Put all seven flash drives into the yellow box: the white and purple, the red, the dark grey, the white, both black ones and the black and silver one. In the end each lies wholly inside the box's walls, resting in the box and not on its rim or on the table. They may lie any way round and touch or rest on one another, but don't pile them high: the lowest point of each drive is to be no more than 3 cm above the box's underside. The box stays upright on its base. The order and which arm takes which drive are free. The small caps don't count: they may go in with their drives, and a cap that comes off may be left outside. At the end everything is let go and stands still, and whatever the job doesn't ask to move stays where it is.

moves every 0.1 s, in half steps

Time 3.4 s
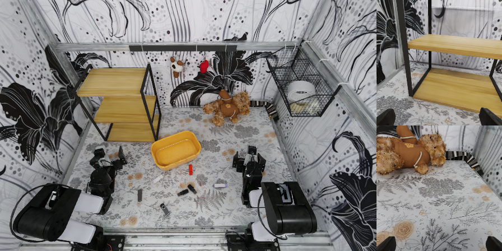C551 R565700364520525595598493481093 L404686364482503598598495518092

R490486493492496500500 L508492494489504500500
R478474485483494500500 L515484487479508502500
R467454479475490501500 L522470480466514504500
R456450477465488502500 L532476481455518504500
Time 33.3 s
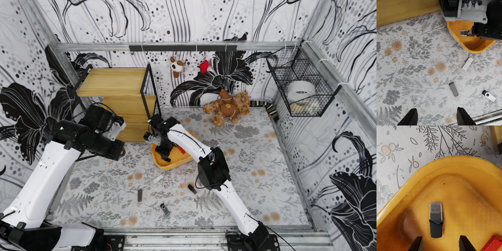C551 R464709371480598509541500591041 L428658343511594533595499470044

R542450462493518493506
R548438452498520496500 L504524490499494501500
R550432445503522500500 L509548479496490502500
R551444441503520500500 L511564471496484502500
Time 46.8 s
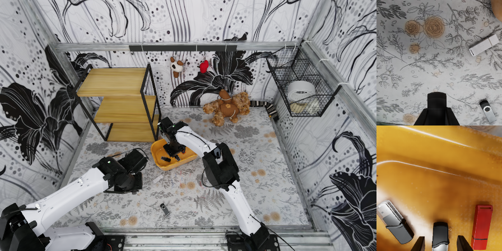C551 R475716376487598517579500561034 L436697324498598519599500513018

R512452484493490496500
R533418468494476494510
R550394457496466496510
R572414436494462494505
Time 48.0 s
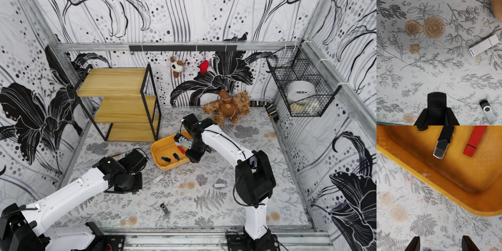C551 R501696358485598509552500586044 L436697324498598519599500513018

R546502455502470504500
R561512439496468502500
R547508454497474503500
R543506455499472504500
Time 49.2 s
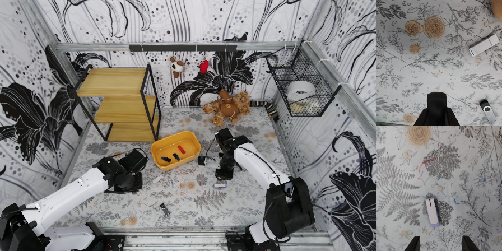C551 R527701338482598504518500598044 L436697324498598519599500513018

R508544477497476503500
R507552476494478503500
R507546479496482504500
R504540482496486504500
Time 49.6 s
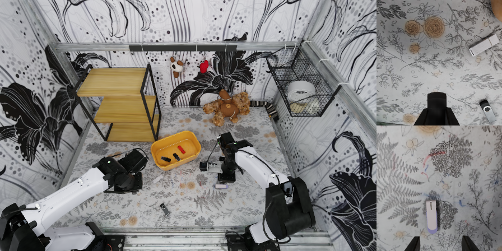C551 R529706336482598502509499600044 L436697324498598519599500513018

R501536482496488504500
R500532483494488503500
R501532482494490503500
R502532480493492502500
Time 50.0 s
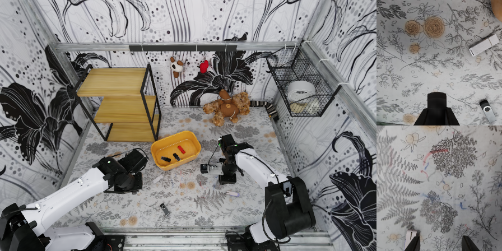C551 R529709336481598503504497600044 L436697324498598519599500513018

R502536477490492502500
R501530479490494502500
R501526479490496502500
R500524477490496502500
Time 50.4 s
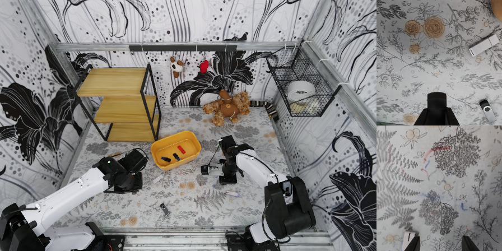C551 R530710336481598504502496600044 L436697324498598519599500513018

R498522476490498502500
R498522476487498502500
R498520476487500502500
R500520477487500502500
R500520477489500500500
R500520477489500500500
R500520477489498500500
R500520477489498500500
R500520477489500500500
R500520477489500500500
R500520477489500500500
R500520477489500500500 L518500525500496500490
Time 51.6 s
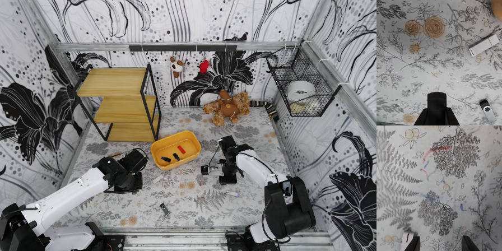C551 R530710337481598504501496600044 L437696324498598519599500513018

R500520477489500500500 L535500550500492500490
R500520477489500500500 L541502556500492500490
R498518479490500502500 L544510561499488501490
R497514486493500502500 L542510566500486500490
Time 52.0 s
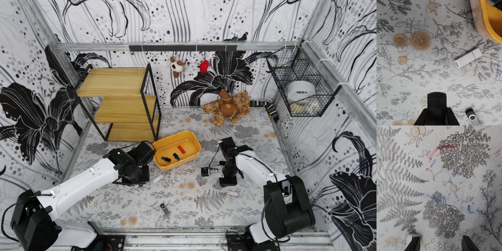C551 R530712335481598501501499600044 L443696332498598519599500515018

R497506492 L548508574500484500490
R497504497 L532510553499486501490
R498504496 L532510553499486501490
R498504496 L534510557499484501490
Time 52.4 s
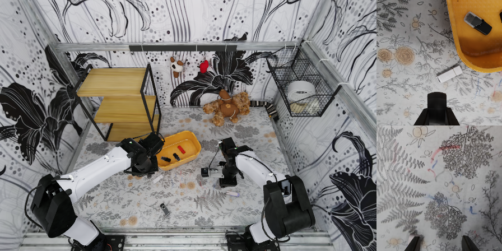C551 R530712334480598501501499600044 L451695342498598519598498520018

R498504496 L543512571497484503490
R498502496 L527516550499486504490
L524520548497486506490
L525520552496484507490
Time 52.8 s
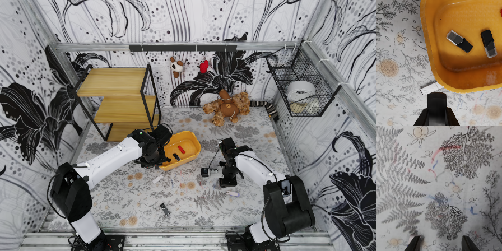C551 R530712334480598501501500600044 L458695351498598519597498524018

L540520571497482506490
L524524550497486506490
L514540541496484507490
L514552541495484509490
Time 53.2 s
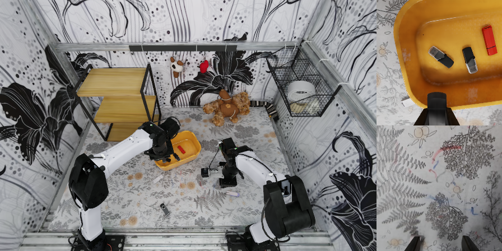C551 R530712334480598500501500600044 L465696359497598520596497529018

L527562559496482507490
L521586550496482507490
L509598537496482507490
L502604527497482506490
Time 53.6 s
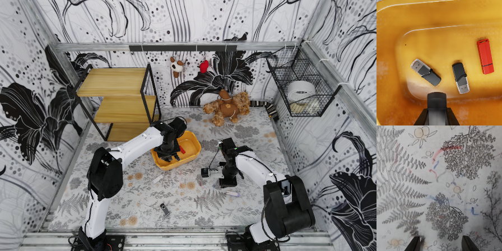C551 R530712334480598500501500600044 L470706366495598518594498534018

L500600523499484504490
L495600514500488506490
L490576507500490506516
L489554506500492506516
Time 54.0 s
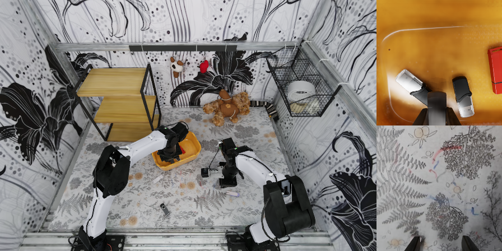C551 R530713334480598500501500600044 L471716368495598518593498538027

L492536506502494504513
L489532503499494504500
L486534500497494506500
L484532496496496507500
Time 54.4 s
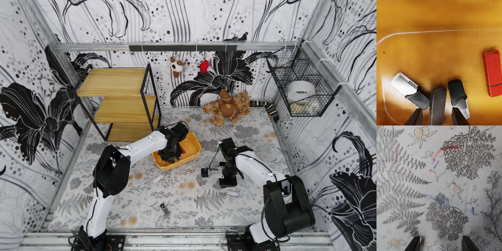C551 R530713334480598500501500600044 L472716369496598519592496538033

L484532496496496507500
L484530496496496507500
L483500492496494507510
L484470488495494509510
L484444485496492507505
L485428469497490506500
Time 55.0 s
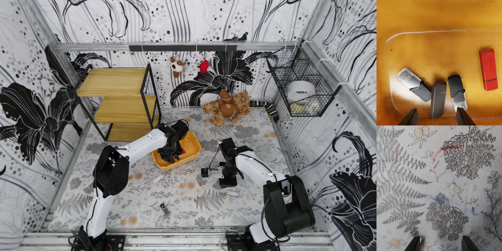C551 R530713334480598500501500600044 L471711369495598518592498539043

L482428447497488506500
L479424433497488506500
L485440444500490506500
L483464431499490507500
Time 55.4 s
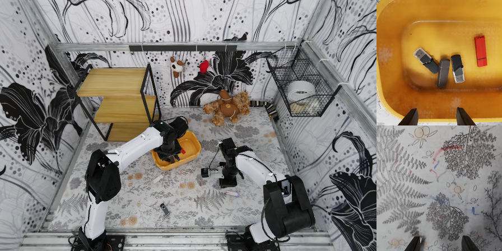C551 R530713334480598500501500600044 L471699362496598519591496542043

L476488418495488509500
L475496404495486509500
L480492425497488506500
L486490428502486504500
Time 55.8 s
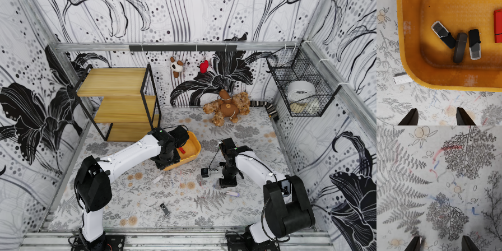C551 R530713334480598500501500600044 L470697349493598516590499544043

L484496424502486504500
L480504411500486506500
L484504430502488504500
L487504432503486503500
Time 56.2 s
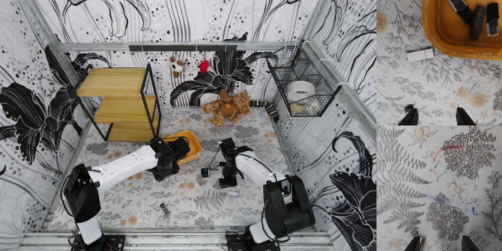C551 R530713334480598500501500600044 L469696336492598516588499547043

L484508430503484503500
L481510416502484504500
L484508432502486504500
R513500490500506500500 L486516437503486503500
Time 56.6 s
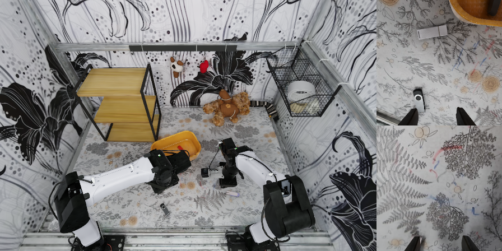C551 R530713334480598500501501600044 L469697324492598516587499549043

R525500480500514500500 L483530434502484504500
R533498474500520500500 L480540425503484506500
R528490482504518501500 L486532439503486503500
R527488487506516503500 L489536462504486501500
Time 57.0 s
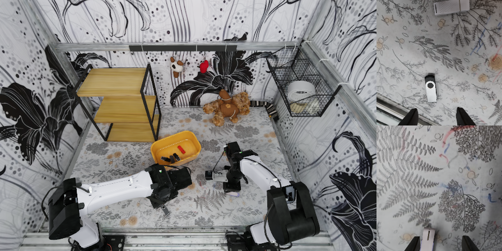C551 R534714329481598499509503600044 L467701313490598515585501552043

R525490485504516501500 L490540479504484501500
R524492484504516501500 L488546486503486503500
R519490485504514501500 L490544487503488503500
R515492490504510501500 L493538490503492503500
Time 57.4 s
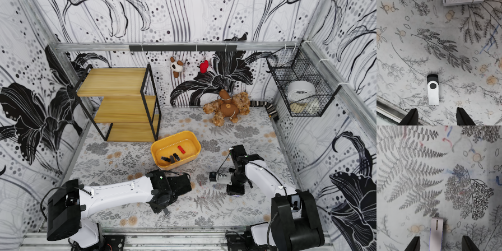C551 R538714326480598501517503599044 L467706310491598515583499556043

R514492491504510501500 L491536492503492503500
R511492494504508501500 L490532493502494504500
R511492494506508500500 L487532490502494507500
R510492496506506500500 L487532490502494507500
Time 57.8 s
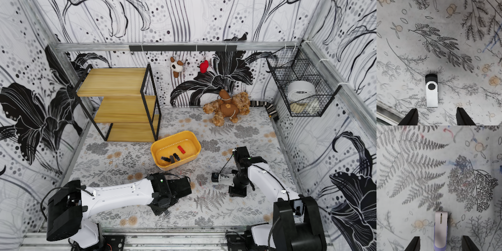C551 R540714325480598502521502598044 L468709309492598515582498558043

R511492494503506500500 L486534489500496508500
R510492498503506500500 L483532492500496508500
R507492501 L483528495500496508500
R503492503 L483524495500496508500
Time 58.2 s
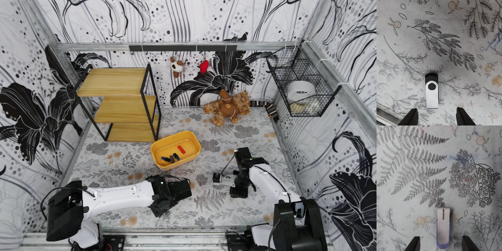C551 R541714324480598502523503597044 L468710309493598516581497558043

R501492501 L483522498499496510500
R501492501 L482520496499496510500
R503492503 L482520496499498510500
R502492504 L482520496500498511500
R502492504 L482520496499498510500
R502492504 L482520496499498510500
R502492504 L482520496500498511500
R502492504 L482520496500498511500
R502494504 L482520496500498511500
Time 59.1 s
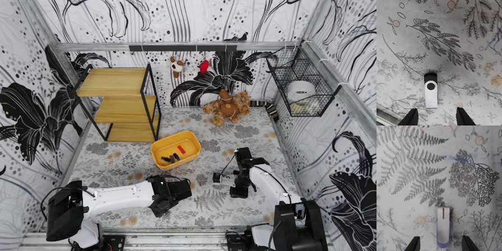C551 R541713324480598502523502597044 L468710309493598516581496558043

R500496503 L482520496500496511500
L482520496500496511500
L482518496499498510500
L482516496499498510500
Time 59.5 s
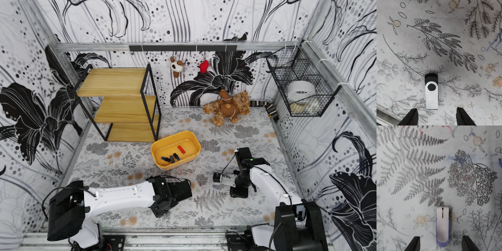C551 R541713324480598503524502597044 L468711309492598516581497559043

L482516496499498510500
L483516498500498508500
L483516498500498508500
L483516498499498510500
L484514496499498507500
L486514497499498507500
L486514497499498507500
L486514497499498507500
L486514497499498507500
L486512497499498507500
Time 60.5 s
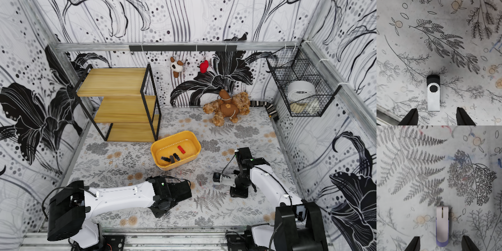C551 R541713324480598503524502597044 L467712308491598516581498559043

L487512499499498507500
L490508499
L492506500
L492504500
L492504500
L492504500
L493504499
L493504499
L493504499
L493504499
L493504499
L493504499
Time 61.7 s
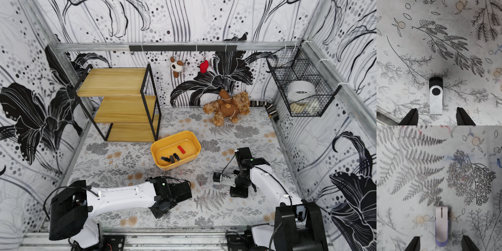C551 R541713324480598504524501597044 L466713308489598516580499559043

L493502499
L496500499
hold
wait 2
R504518498500496500500 L497516500
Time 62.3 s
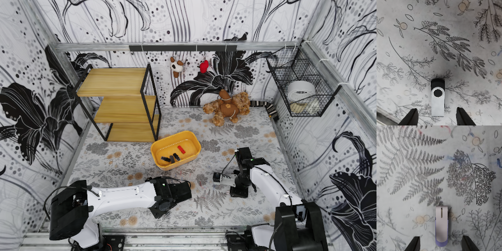C551 R541713324480598504524501597044 L466713308488598515580500560043

R508538500500494500500 L497534500500496500500
R508546500500494500500 L500544500
R507546504500494500500 L509542503
R503536508503494500500 L516532507503500494500
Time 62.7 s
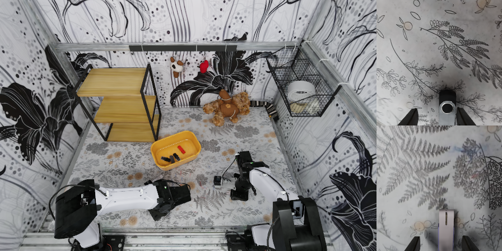C551 R543719323481598502524502597044 L463719307485598514579504561043

R502530510504494501500 L519526507503500491500
R500528508 L517524505503500491500
R502528507 L514524505501500493500
R499520504500496500460 L513520504501500493460
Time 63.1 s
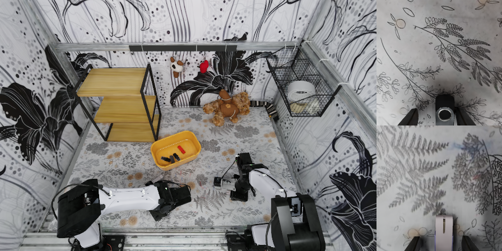C551 R543722323480598503523502597034 L465721308486598516579501561032

R499518501497496500460 L513520504501500493460
R502516507501496499477 L504518496499500499478
R504518510503496497485 L500518494497500500483
R504518510503496497485 L500518494497500500483
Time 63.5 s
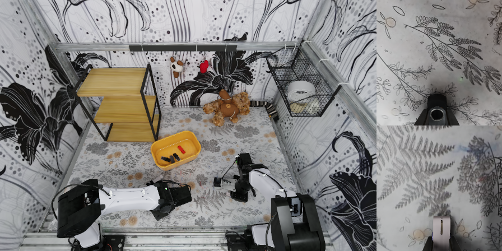C551 R542722322479598502523503597016 L465722309488598517579499561018

R504518510503496497485 L500518494497500500483
R504512510503496497490 L500514494
R504508510503496497490 L500508494
R504484510503496497490 L500486494
R504462510503496497490 L500462494
R504420510503496497490 L500420494497508500490
R502382510 L507380498498514496490
R501370499 L510354498498524493490
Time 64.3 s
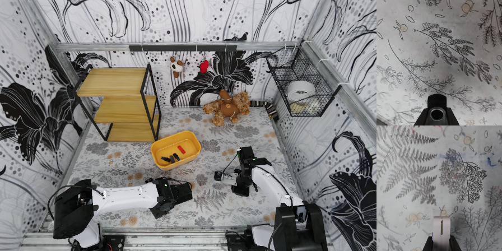C551 R542709327479598508523497597016 L466712309487598517581501559018

R501374484493496499490 L503352497498532496490
R502422472486496497490 L491400492497526500490
R504462470486496497490 L484446490496518504490
R505492472486496497490 L484476493496512504490
